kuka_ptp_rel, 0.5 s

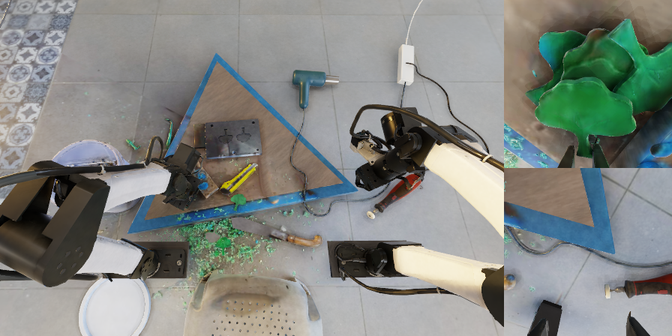R joints 2 82 50 -59 0 -24, 220 -302 144, -1 0 -100, 44 -90 -1, 51. L joints -23 98 33 -26 1 -85, 195 226 28, -1 0 -100, 88 -47 -1, 11. Camera 53 28 755, 31 -1 -95, -1 -100 0

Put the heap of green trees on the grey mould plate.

R: GRIP(51.7)
L: PTP_REL {A1 -0.11, A2 -2.65, A3 1.87, A4 -7.47, A5 -0.06, A6 -0.12}
L: GRIP(0.0)
